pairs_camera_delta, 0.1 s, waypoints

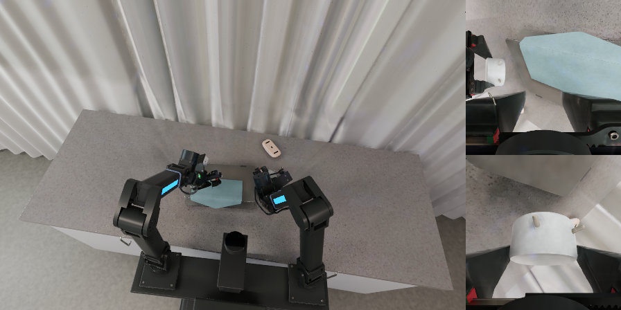R 155 106 1144, 17 -27 95, -52 -84 -14, 81. L -74 114 1061, 54 23 81, -84 23 49, 48. Camera 1128, 2 -52 -86

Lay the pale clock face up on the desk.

R: position x=-29 y=-16 z=-8 rotation rx=+6.1 ry=-8.5 rz=+3.6 grip=-42 | L: position x=+12 y=-14 z=+1 rotation rx=-8.2 ry=+3.3 rz=-8.0 grip=+15
